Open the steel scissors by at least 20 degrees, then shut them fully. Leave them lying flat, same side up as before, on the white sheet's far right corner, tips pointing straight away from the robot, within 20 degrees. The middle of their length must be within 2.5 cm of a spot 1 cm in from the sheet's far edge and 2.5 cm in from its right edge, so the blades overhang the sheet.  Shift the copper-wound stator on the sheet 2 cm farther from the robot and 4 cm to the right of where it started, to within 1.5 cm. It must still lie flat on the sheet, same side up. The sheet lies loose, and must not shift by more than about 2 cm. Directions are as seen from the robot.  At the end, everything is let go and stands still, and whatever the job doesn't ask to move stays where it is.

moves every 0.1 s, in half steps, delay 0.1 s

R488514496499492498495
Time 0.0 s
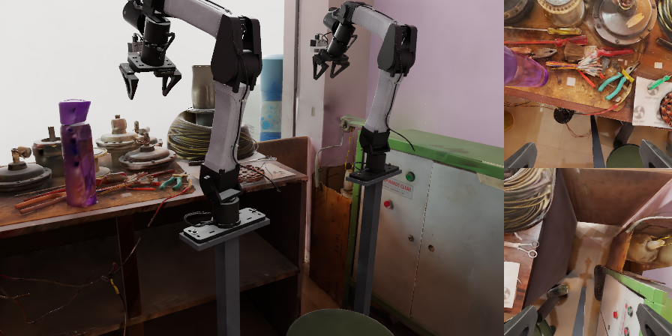C517 R565526628467587536576502565092 L430529513470589533575500566092

R474526493500482496495
R455546486497470492488
R442554480498458489490
R454540487500466493495
R451542491502464492491
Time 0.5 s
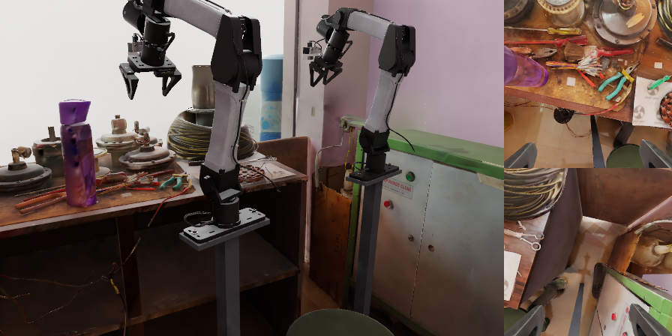C517 R559533626467590529567500575079 L430529513470589533575500566092

R446548490502460492491
R454542487500466493495
R449548487500464493490
R445550485500460493491
R454540487498466494495
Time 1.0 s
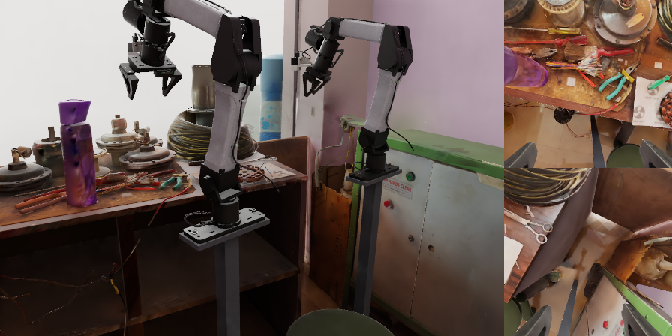C517 R551542624466591522550497587063 L430529513470589533575500566092

R450546485497464492491
R444550483498460494491
R452544481498464494495
R449550480496462493490
R447552480497458492491
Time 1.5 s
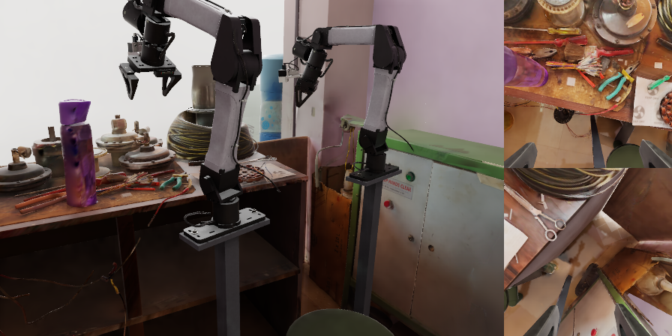C517 R542551622468594515530495595050 L430529513470589533575500566092

R454544480497466495495
R451552475495462492491
R446554475495458492491
R457544478496464493495
R452548476494462494490
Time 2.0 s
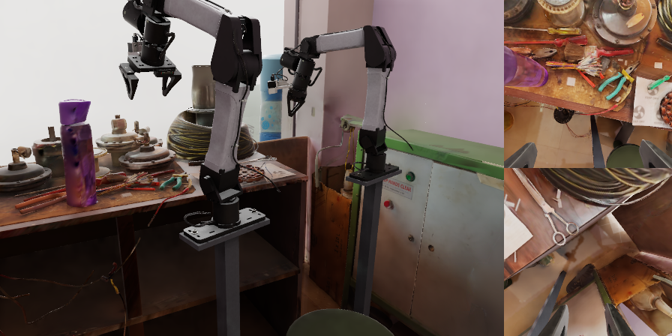C517 R533560619471596507508495600035 L430529513470589533575500566092

R448548474496458493490
R456542476494464494495
R449546473493460493491
R444544476496458493491
R451530479495464496495
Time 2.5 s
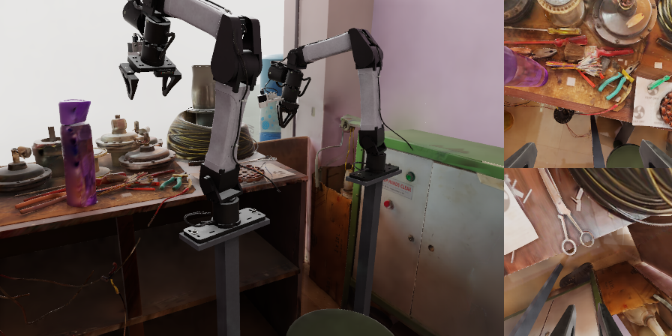C517 R525571617477597499487498599020 L430529513470589533575500566092

R446538475495462496492
R446540475496458493492
R453530478495466496500
R454542477494464494500
R462546477494468494500
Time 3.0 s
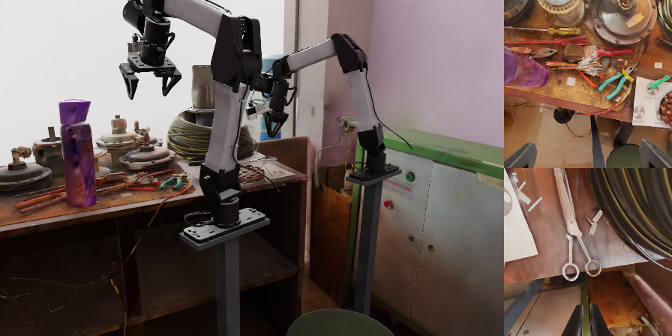C517 R516580614482598494466500594009 L430529513470589533575500566092

R465542479494470494500
R475546480495478496492
R485538484494486499492
R491536487496490500500
R498540482493492497500
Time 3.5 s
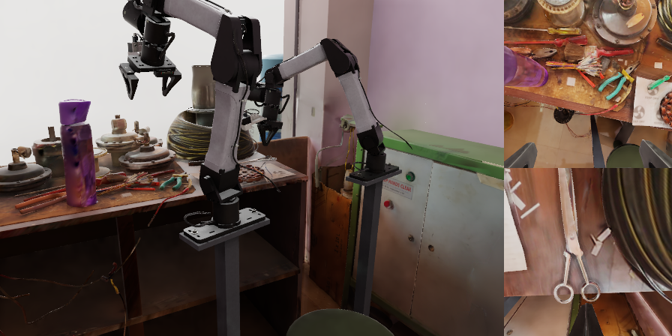C517 R510587614484598493455499589000 L430529513470589533575500566092

R505544478491494494500
R503542479491494494500
R505538478491494494500
R505536478492494495500
R507536477491494494500
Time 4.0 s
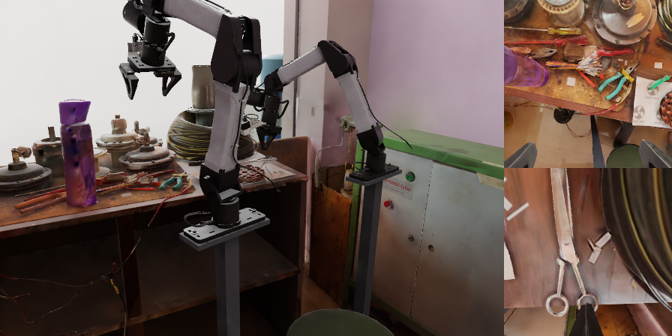C517 R510592614483598493454499589000 L430529513470589533575500566092

R507534477491494494500
R507528477491494494500
R508522476491494494500
R508518476491494494500
R510518475490494492500
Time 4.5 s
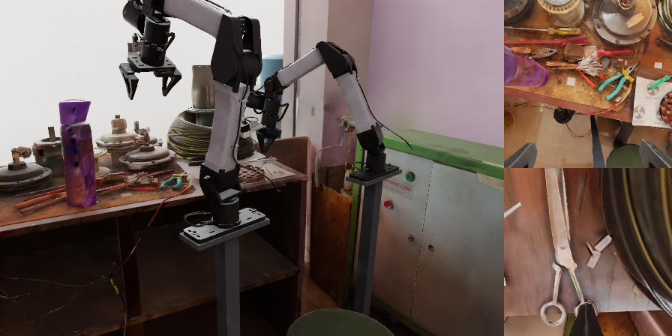C517 R509594614483598493454498589000 L430529513470589533575500566092

R510518475490494492500
R509516477491496494500
R511512484494498494500
R510504489495498496500
R508502495
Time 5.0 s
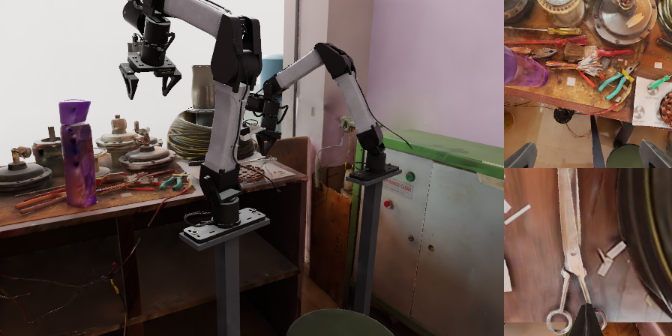C517 R509596612484598490452501588000 L430529513470589533575500566092

R507500496
R504500500
hold
hold
hold
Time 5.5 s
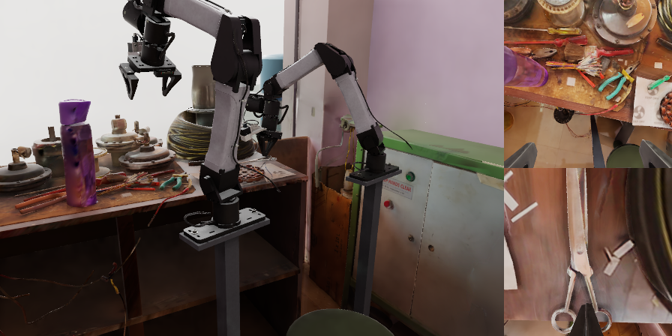C517 R510596611486598489451503587000 L430529513470589533575500566092

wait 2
R503500498
R508502495
R508508495
R503508498
R492504503
R487504506504500507500
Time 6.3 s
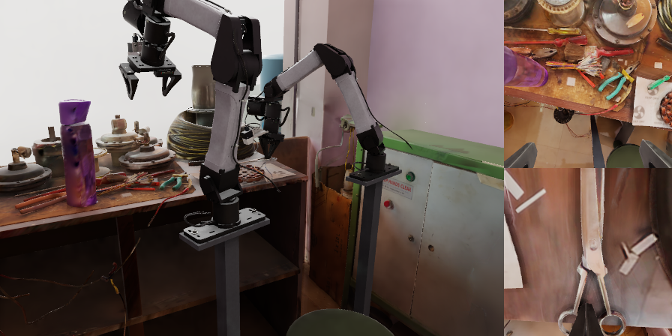C517 R513599610489599487452506587000 L430529513470589533575500566092

R487508506504500507500
R487512506504500507500
R489512505503500505500
R490512504
R490512504
R490512504
R490512504
R490512504
R490512504
R490512504
R494512506503502505515
R495514508503502505515
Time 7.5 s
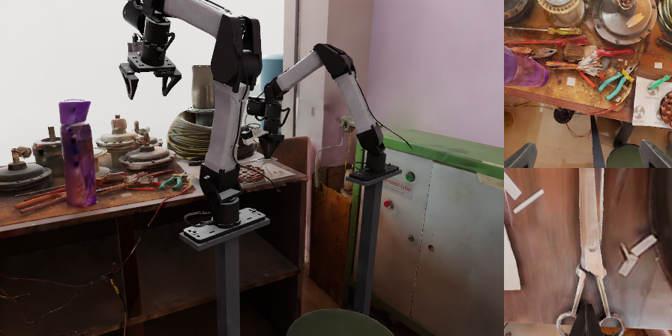C517 R513599610488598487452506587002 L430529513470589533575500566092

R495514508503502505526
R496516512505502504516
R496516512507504503516
R497516514508504502509
R500506514508504502505
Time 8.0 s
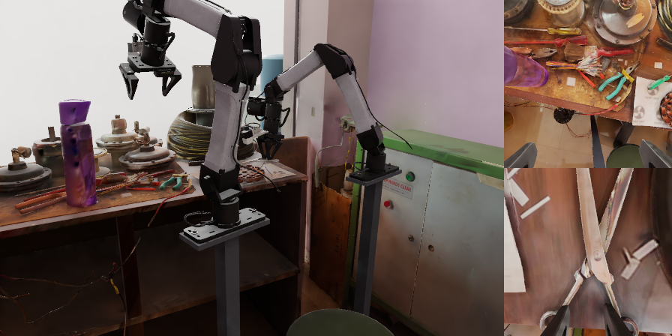C517 R512599609487598485451506587035 L430529513470589533575500566092

R500494514507502500500
R493478512507502500500
R484462508508504502500
R484464508508504502500
R485470510508504502500
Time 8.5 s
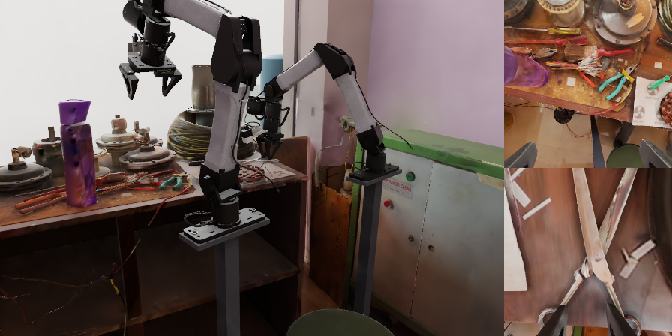C517 R512598609487598485451506587037 L430529513470589533575500566092

R493478507507504500500
R495480510507504500500
R491480513508504502500
R489480512509504504500
R490484511507504503500
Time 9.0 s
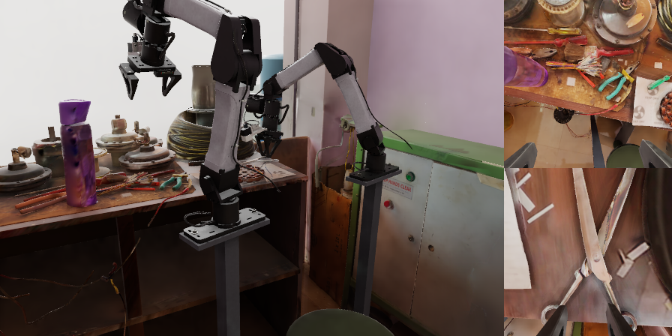C517 R511596609487598486451506587037 L430529513470589533575500566092

R494488506504502502500
R496488505
R498492504
R498494501
R498494501
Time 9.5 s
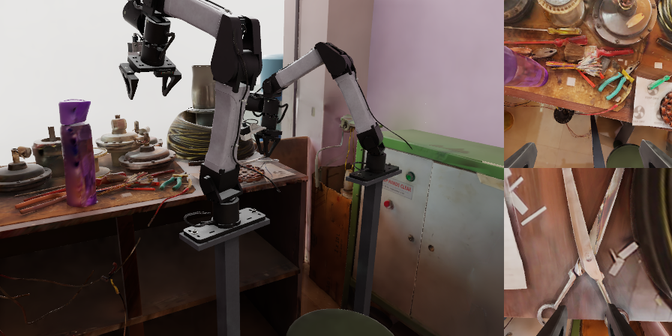C517 R510595610487598488452504588037 L430529513470589533575500566092

R498494501
R498494501
R498494501
R500496500
R500496500
R500496500
R500496500
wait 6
R491506494500510500525
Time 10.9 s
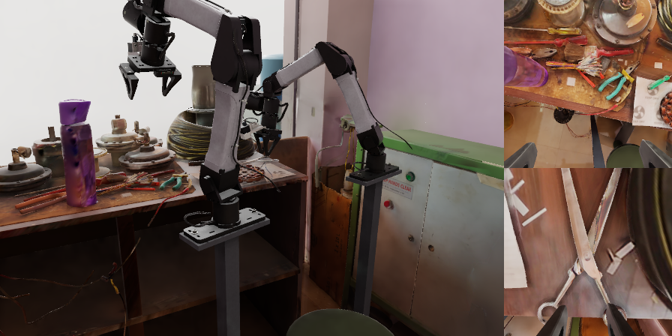C517 R510594610486598489452503588037 L430529513470589533575500566092

R482508487500516500525
R482510487500516500513
R485516491501512502500
R487522499503508501500
R490524504503506501500
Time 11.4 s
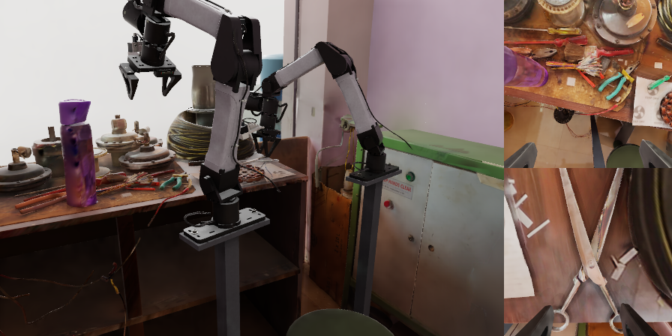C517 R509594608486598489457504590062 L430529513470589533575500566092

R494530502
R496536500
R497542499
R500546500
R502542499
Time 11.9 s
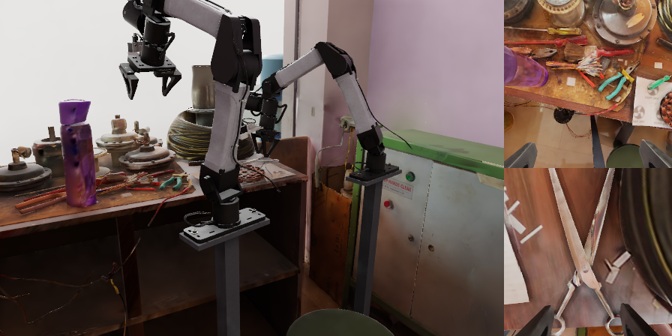C517 R508595608484598490459503591062 L430529513470589533575500566092

R501540497
R502538499
R502538499
R503538498
R503538498
R502534496
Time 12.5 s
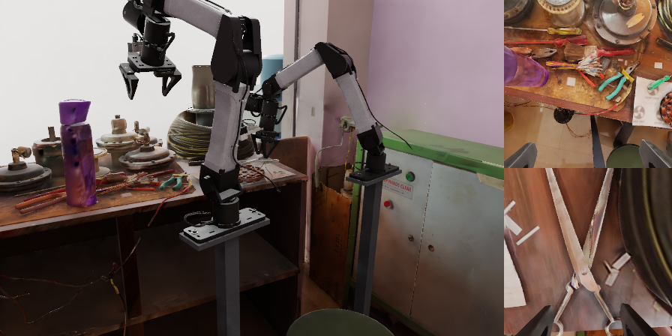C517 R507596609483598490459502591062 L430529513470589533575500566092

R502528496
R503518498
R502508499
R503508498
R504508500
R504508500499500498460
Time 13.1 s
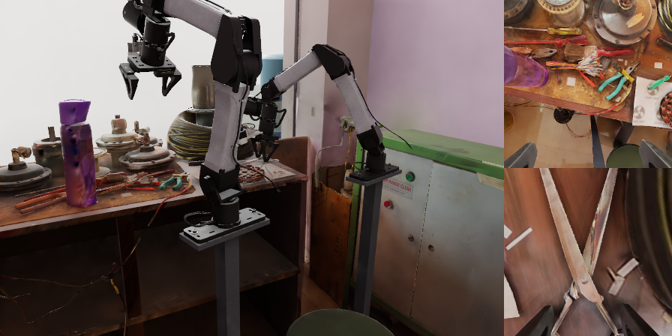C517 R507599608485598491459502591062 L430529513470589533575500566092

R506508498499500498460
R507506496498498497460
R508506497498498497475
R508506497498498497476
R508506497498498497476
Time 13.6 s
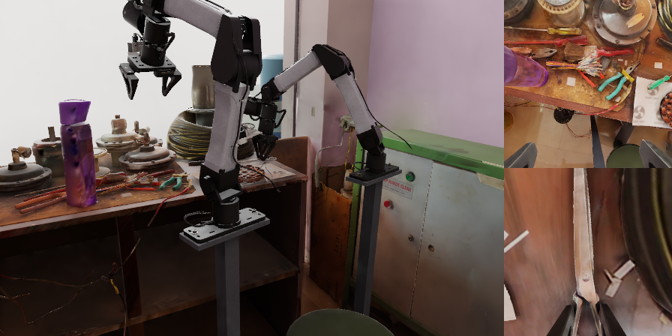C517 R507599609484598491459501591026 L430529513470589533575500566092

R508506497
R508506497
R507506496
R507506496
R508506497
R507506496
R508506497
R508506497
R508506497
R507486496
R508466497
R510450494
R512436490
R512438485500510500490
R510442482502518506490
R518446469504534507490
R530448462505546508490
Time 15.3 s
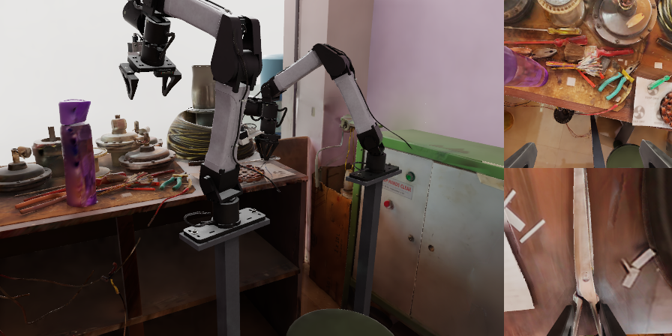C517 R511598605489599488464507593026 L430529513470589533575500566092

R527450461508554512490
R520452468509558513490
R507452474510560515490
R505454471507562515490
R504456462504560514490
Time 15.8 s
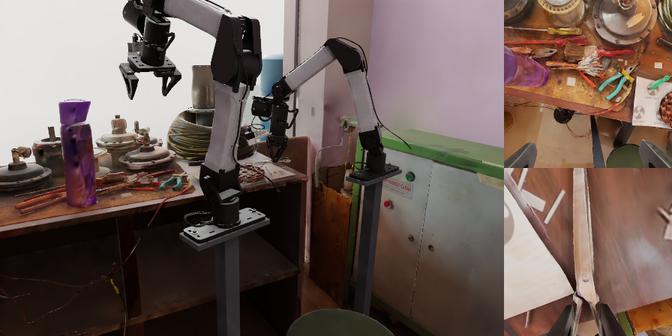C517 R519598597489599495494504600026 L430529513470589533575500566092

R503456460503560512490
R493454474505564516490
R488456481507564515490
R484456486507566515490
R481458489507564515490
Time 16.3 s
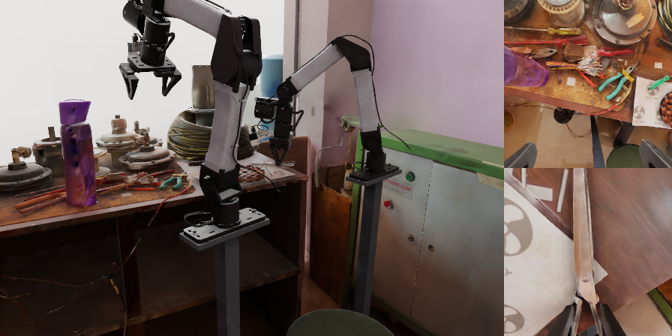C517 R522597588489599500527503596026 L430529513470589533575500566092

R477458491507564515490
R474460493507564515490
R470462498509564513490
R463464502508564512490
R460470504508562512490
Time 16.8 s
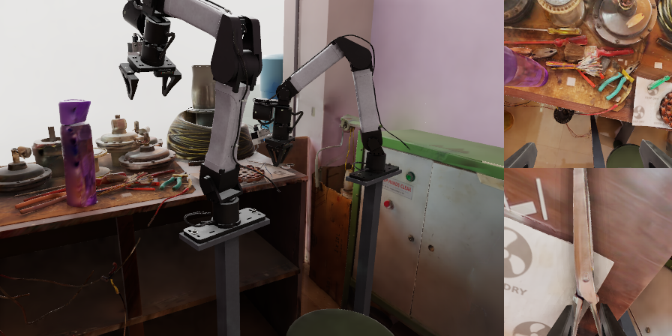C517 R521597584490599506559501581026 L430529513470589533575500566092

R461478506506558510490
R472484508507542507490
R476484511505528508490
R481490512505516508490
R483494514507510507490
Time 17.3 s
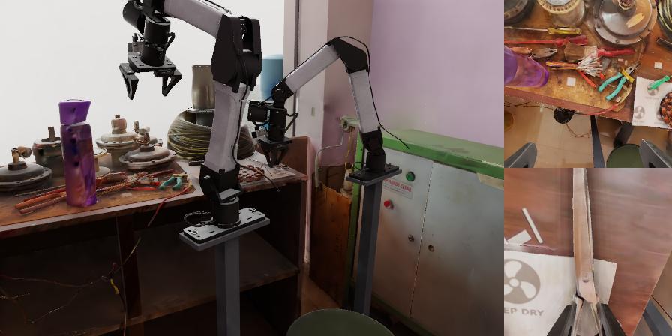C517 R517598583491599510578501563026 L430529513470589533575500566092

R483498514506508506490
R484504512506506506490
R487506513506504506490
R487506513506504506490
R487504513506504506490
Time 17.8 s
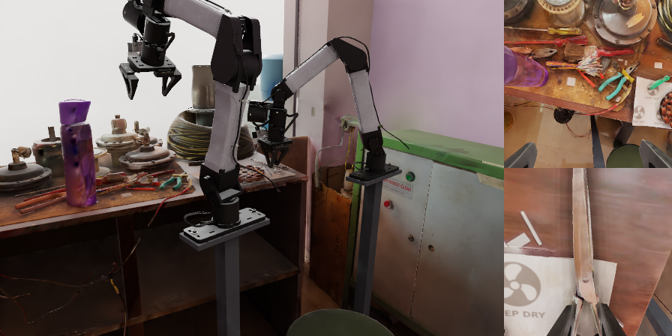C517 R517598582490599510579501561026 L430529513470589533575500566092

R487504513505504504490
R487504513505504504490
R487504513505504504490
R487504513505504504490
R487504513505504504490
R487504513505504504490
R487504513505504504516
R487504513505504504516
R487504513505504504514
R478504507503502508500
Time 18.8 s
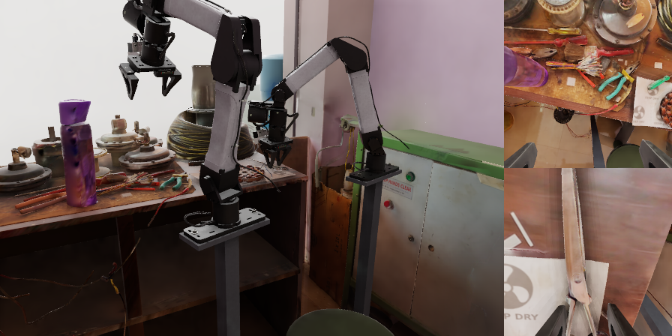C517 R518598583492599512580499561039 L430529513470589533575500566092

R477504505501502509500
R477504505501502509500
R477480505501502509500
R477454505501502509500
R476426503501500509500
R473398503501498509500
R468406494499484506500
R469422484498470501500
R468444476496456498505
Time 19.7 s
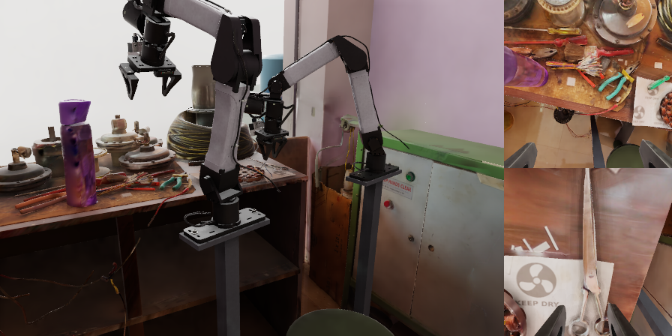C517 R514590584490599512578500562040 L430529513470589533575500566092

R466462469496448493505
R463474469495444492505
R462474467496442493500
R460470467494440494500
R458468468495440496500
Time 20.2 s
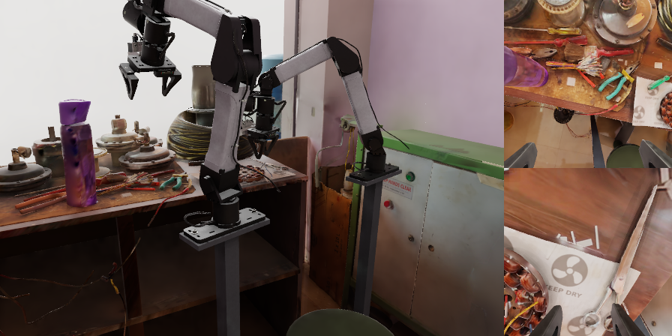C517 R507588579492599507557498582046 L430529513470589533575500566092

R458468468495440496505
R461468468494440494505
R463468469494440494505
R463468469494440494500
R468470468493442493500
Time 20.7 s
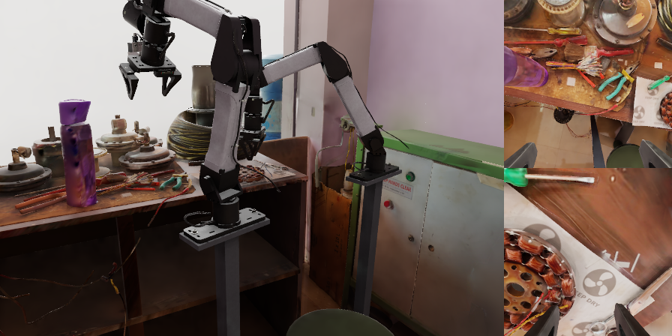C517 R498588574495600503527499596052 L430529513470589533575500566092

R472470471494448494500
R479472475494454494500
R490476480495464496500
R492480484496470498500
R493482485496476498500
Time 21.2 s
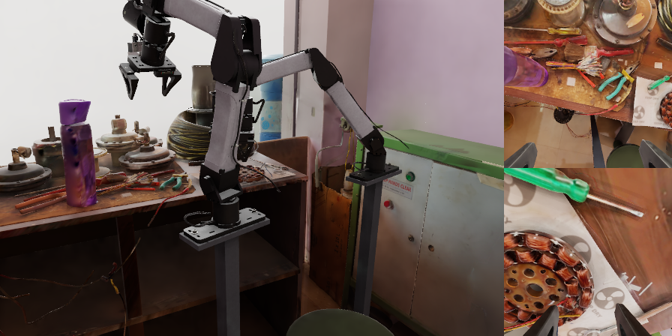C517 R492588570499600500501500600053 L430529513470589533575500566092

R489484486496478498500
R486484485496480500500
R489482486496482500500
R492476488497486502500
R494472490495490503500
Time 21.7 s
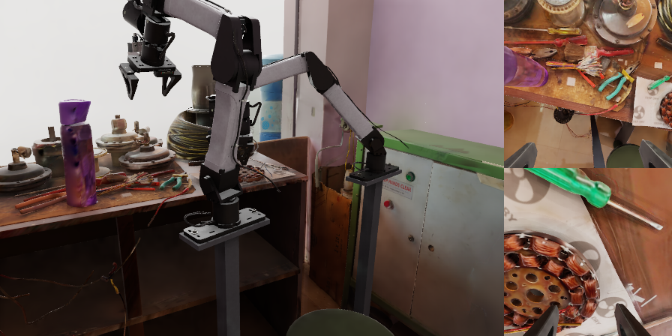C517 R491590569502600500491501600053 L430529513470589533575500566092

R495472492496494505500
R496470493496494505500
R496470493496496505500
R494472494498496504500
R495476496
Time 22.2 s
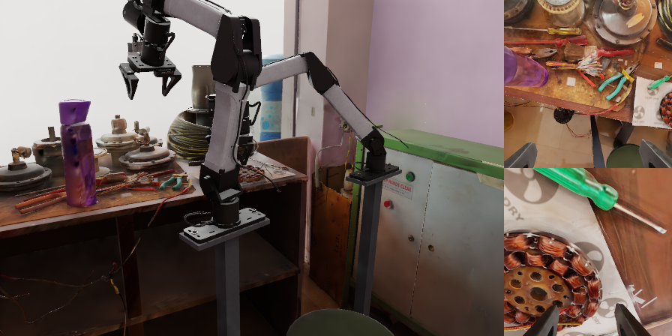C517 R490590568502600499488502599053 L430529513470589533575500566092

R499484498
R503492498
R502494499
R500494500
R500494500
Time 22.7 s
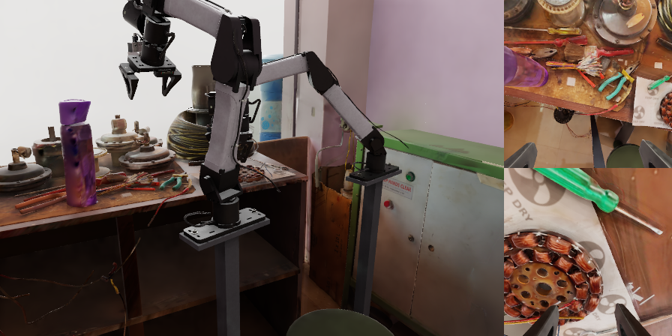C517 R490588568501600498487502599053 L430529513470589533575500566092

R500494500
R500494500
R500494500
R500494500
R500494500
R500494500
R500494500
R500496500
R501498502
R501500502
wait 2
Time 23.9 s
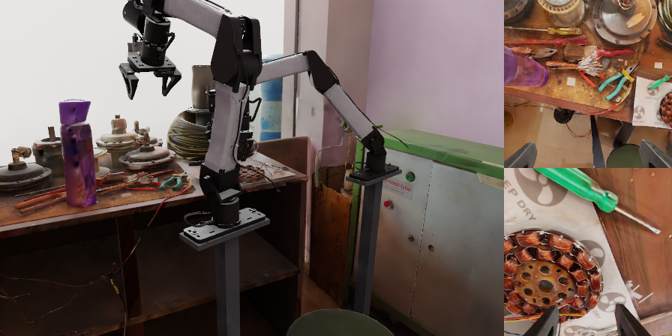C517 R490587568501600498487502599053 L430529513470589533575500566092

R499504503
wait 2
R499516503500498500500
R498528504
R496532505498496501500
R489522505500496504500
R486520504499496506500
R486520504
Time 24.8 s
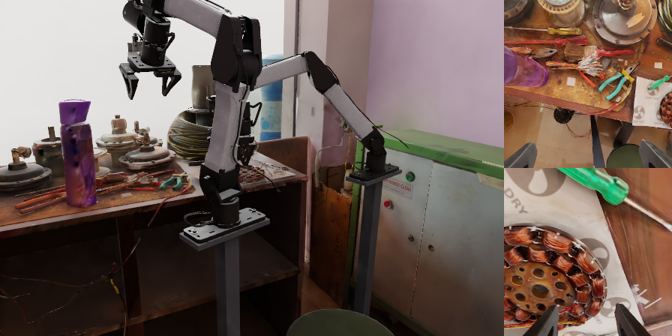C517 R492591567503600498486502599053 L430529513470589533575500566092

R489522505
R489520505
R489522505
R489522505
R489518505
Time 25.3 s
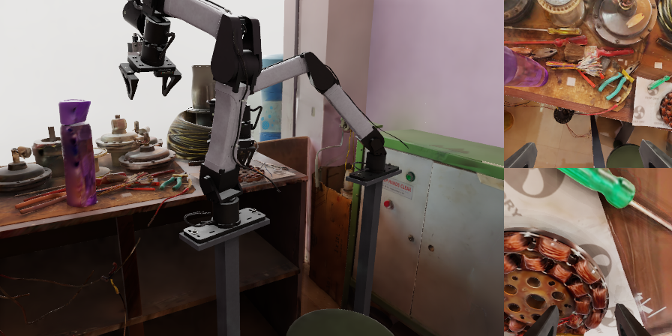C517 R492594567502600498485502599053 L430529513470589533575500566092

R489514505
R489510505
R489510505
R490510504
R490510504
R490510504
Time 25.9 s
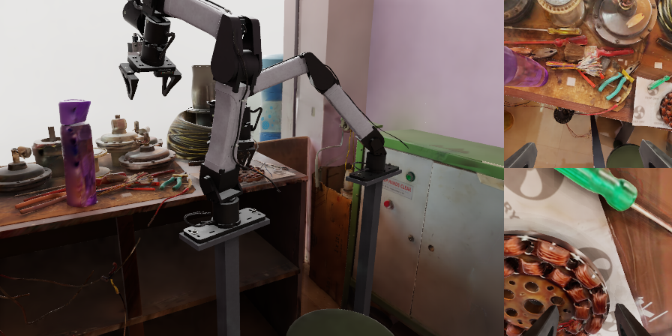C517 R491594567501600498484502599053 L430529513470589533575500566092

R492510503
R497510502
R500510500
R501510502
R503510501
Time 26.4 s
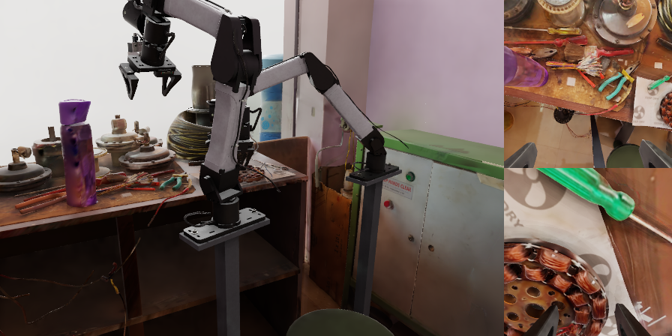C517 R490594567499600498484502599053 L430529513470589533575500566092

R503508501
R503508501
R503508501
R503508501
R503508501
R503508501
R503508501501500497460
R503508501501500497460
R504508500501500497466
R504508500502500496469
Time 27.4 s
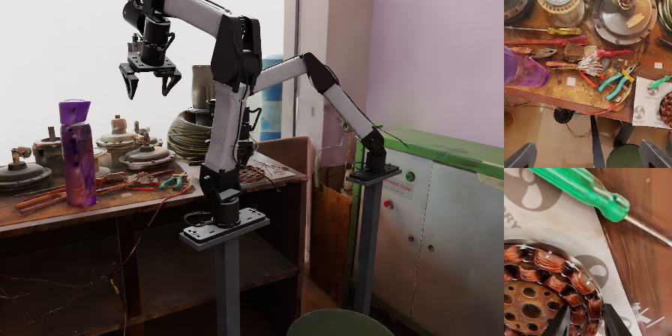C517 R490594568499600497484503599032 L430529513470589533575500566092

R506508501503500498469
R506508501503500498469
R507482503
R508456505
R508440505
R508426505
R513422513
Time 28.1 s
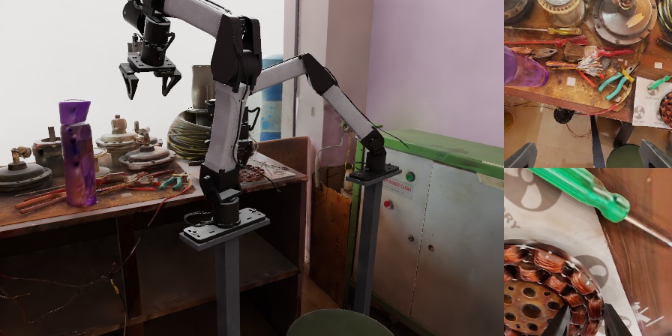C517 R489594568501600497484504599032 L430529513470589533575500566092

R517420523
R520424528
R523428535
R525430539
R525430532500500507490
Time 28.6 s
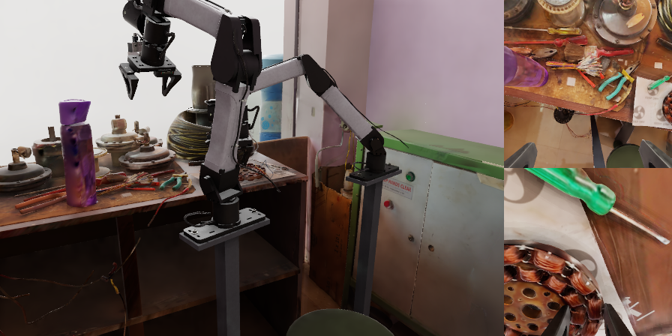C517 R490594571504600498484503599032 L430529513470589533575500566092

R524432527500500507490
R527434530502502506490
R528438532503504505490
R530442536503504505490
R529444538503504505490
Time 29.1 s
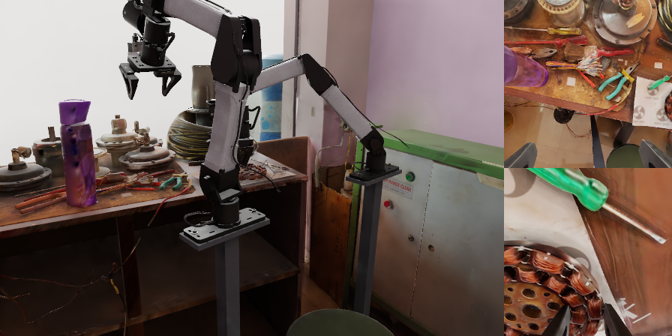C517 R491594573503600496482505598032 L430529513470589533575500566092

R528446537505504504490
R525446532505504504490
R523444528505504504490
R522444526505504504490
R523444528505504504490
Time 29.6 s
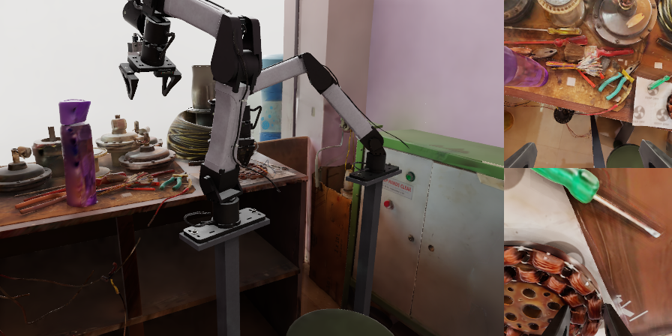C517 R492594574502600495482505598032 L430529513470589533575500566092

R522444526505504504490
R520446523505502504490
R513446513503500505490
R505448497503498508490
R497452488499496510490
